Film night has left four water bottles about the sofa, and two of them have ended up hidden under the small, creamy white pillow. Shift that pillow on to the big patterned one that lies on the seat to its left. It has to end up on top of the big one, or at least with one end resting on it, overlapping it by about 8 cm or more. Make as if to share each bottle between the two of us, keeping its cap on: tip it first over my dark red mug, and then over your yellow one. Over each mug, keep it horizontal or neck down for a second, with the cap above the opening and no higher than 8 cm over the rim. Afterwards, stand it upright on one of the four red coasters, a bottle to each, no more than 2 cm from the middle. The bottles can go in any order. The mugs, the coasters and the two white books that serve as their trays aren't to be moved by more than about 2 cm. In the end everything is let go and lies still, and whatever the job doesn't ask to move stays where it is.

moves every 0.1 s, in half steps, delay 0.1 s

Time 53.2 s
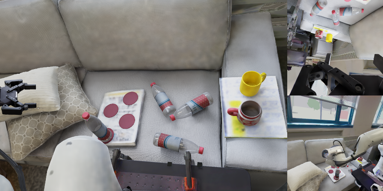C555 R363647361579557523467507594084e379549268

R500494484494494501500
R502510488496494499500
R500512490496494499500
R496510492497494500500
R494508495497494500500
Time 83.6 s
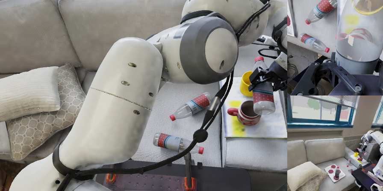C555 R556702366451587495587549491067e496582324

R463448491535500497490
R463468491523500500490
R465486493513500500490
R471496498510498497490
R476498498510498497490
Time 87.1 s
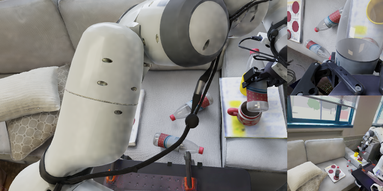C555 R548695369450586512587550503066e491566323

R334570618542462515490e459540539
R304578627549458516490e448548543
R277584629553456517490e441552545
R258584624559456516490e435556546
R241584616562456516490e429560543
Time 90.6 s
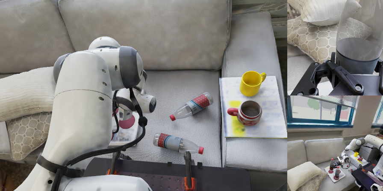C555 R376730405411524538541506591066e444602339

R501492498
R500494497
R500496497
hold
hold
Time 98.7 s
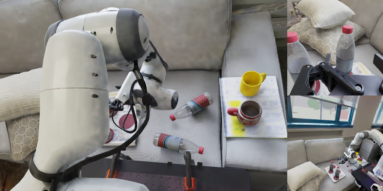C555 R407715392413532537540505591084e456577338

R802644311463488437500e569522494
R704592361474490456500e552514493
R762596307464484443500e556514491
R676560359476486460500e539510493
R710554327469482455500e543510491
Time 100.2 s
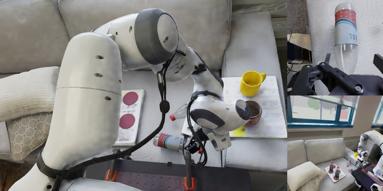C555 R484743341443582507534516593084e470582336

hold
hold
hold
hold
hold
hold
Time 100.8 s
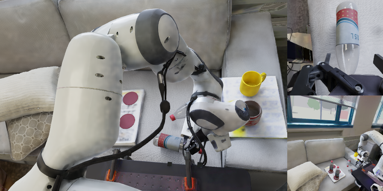C555 R484744340443582506533516593084e470582336

hold
R500498503
R500498503
R502498504
R483522505
R467544507
R469546506
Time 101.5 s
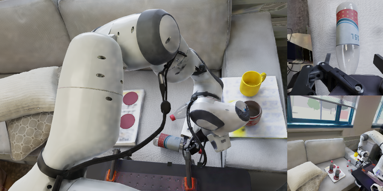C555 R483744340442581507533516593084e470583336

R469558503
R475562503
R478562505
R481558505
R483552505
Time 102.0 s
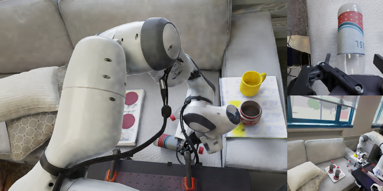C555 R476751341441581506532517593084e470588337

R492540504
R495536503
R498532503
R496532502
R493534502
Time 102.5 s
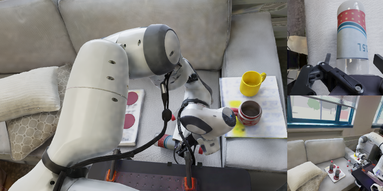C555 R473755342441581506533517593084e469592337

R492534501
R493532499
R498526499
R501522498
R503518500
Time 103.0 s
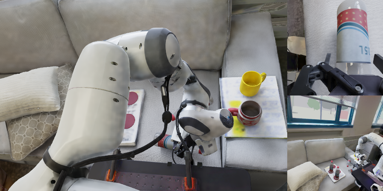C555 R471758342441581506533517593084e469594337

R503516500
R504516498
R502516497
R501512496
R500508497
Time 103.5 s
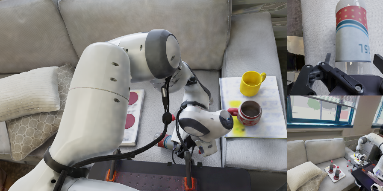C555 R472760342442581507534516593084e469595337

hold
hold
R504496501
R506496499
R503496500
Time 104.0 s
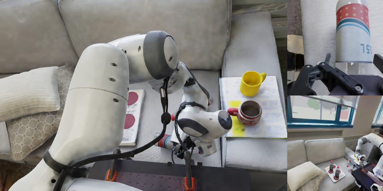C555 R472761342443582507533516593084e467596337

R500496500
R497496500
R497496500
R497496500
R497496500
R497494500500502503460
R497494500500502503460
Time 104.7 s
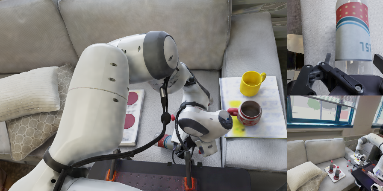C555 R472761342443582507533516593083e467596337

R497494500500502503460
R498492499500502503460
R498476499500502503460
R498460499499502502460
R498418499499502502460
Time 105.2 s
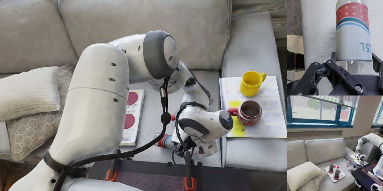C555 R472760342442581507533516593066e467595337

R499378502
R496346502
R493326499
R488318496
R485318493
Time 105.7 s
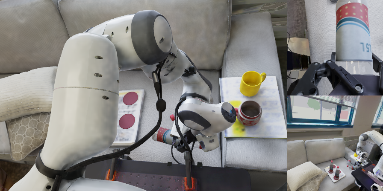C555 R474743343443582508535515593066e466580337

R485320490
R485324490
R485324490
R486326492
R487326494
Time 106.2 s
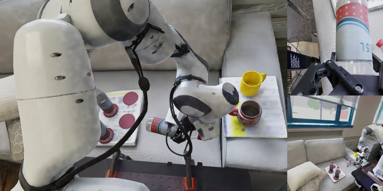C555 R474716342443582507534516593066e461555330

R487326497
R488334498
R487342500
R487384500
R489424501
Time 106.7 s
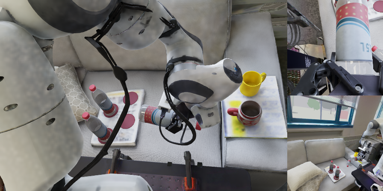C555 R474690342442581506534517593066e457534315

R492458501
R497478500
R502486501
R506486505
R507486508
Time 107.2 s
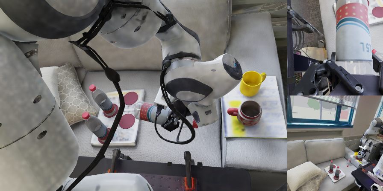C555 R472684341441580507534517592066e457528309

R505488509
R505492507
R505498504
hold
R501504496
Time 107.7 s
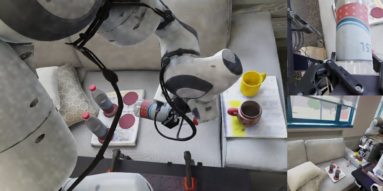C555 R472682342442581507534516593066e457526307

R501504496
R500504497
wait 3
R508506506503498500490e505506507
R528514522508498499490e516518518
R561528546518496499490e537536537
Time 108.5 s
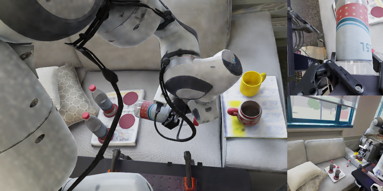C555 R473682342442581507534516593066e458527307

R597548570530494498490e566560555
R632572591541496500490e598590573
R652594598550496502490e628616577
R659614599556496504490e654640570
R659624596562496506490e672656551
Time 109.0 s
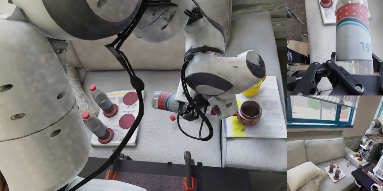C555 R491688353445581522533497594066e469534312

R653626594566498504490e678664524
R643618586567502502490e671662501
R628604577564506500490e653650482
R604584565557508499490e625630472
R571560552546506501490e591602473
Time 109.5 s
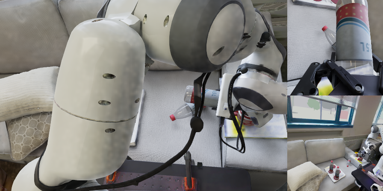C555 R519705365448570549534465587066e494555315

R536540542532504502490e557570484
R511524534520502503490
R496516530515500504490
R490512525512500504490
R491512518512500504490
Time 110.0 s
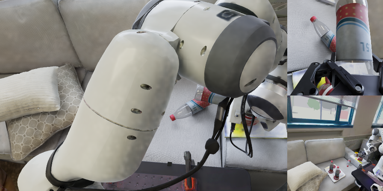C555 R527709369449564558535454582066e503564312

R491514511509502505490
R492516507507502503490
R496512505506500502490
R500506503
R503500502
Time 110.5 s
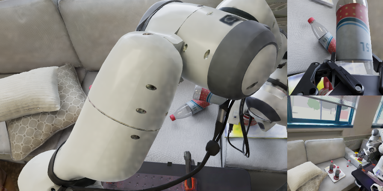C555 R525711371448561560535452580066e504566312

R504496501
R502494501
R497496500
R496496499
R497496498
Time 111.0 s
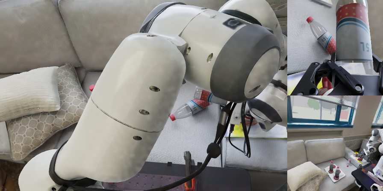C555 R526711371448560561536450579066e505567312

R497496498
R497498498
R497498498
R498498496
R498498496
R498498496
R497498498
R497498498
R498498496
R497498498
R497498498
R505496517495500491490
R511496534492500481490
R520492562488500467490
R523490583486502460490
